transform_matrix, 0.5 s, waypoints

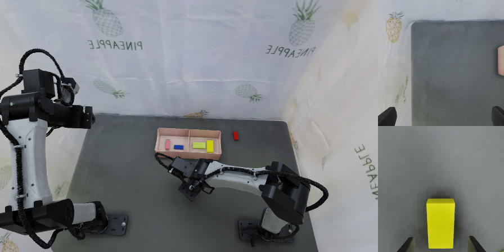R 139 -25 38, 10 12 -99, 79 -61 0, 50. L 275 353 307, 46 -1 -89, -1 -100 1, 93. Camera -117 -14 926, 52 1 -85, 4 -100 2
right matrix: 0.603 0.792 0.095 0.139 0.783 -0.610 0.123 -0.025 0.155 0.001 -0.988 0.038; gripper: 0.050
left matrix: 0.886 -0.010 0.463 0.275 -0.005 -1.000 -0.014 0.353 0.463 0.010 -0.886 0.307; gripper: 0.093

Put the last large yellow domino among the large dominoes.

right matrix: 0.601 0.793 0.096 0.140 0.783 -0.609 0.128 -0.023 0.160 -0.002 -0.987 0.022; gripper: 0.051
left matrix: 0.886 -0.012 0.464 0.275 -0.006 -1.000 -0.015 0.353 0.464 0.010 -0.886 0.307; gripper: 0.094
